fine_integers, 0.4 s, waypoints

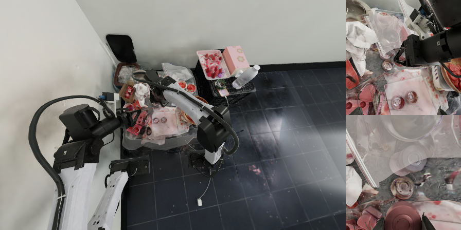R 385 46 83, 22 22 -95, -9 -97 -24, 36. L 279 153 215, 63 -55 -54, -36 -83 42, 75. Camera 112 2 654, 28 -8 -96, -11 -99 5
38490,4650,8295,-28895,1669,-3055,3643,27865,15336,21470,23476,-2159,10413,7512

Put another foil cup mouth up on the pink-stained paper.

36702,4284,12907,-26087,4352,241,3198,28675,10794,20905,19647,166,9655,7550
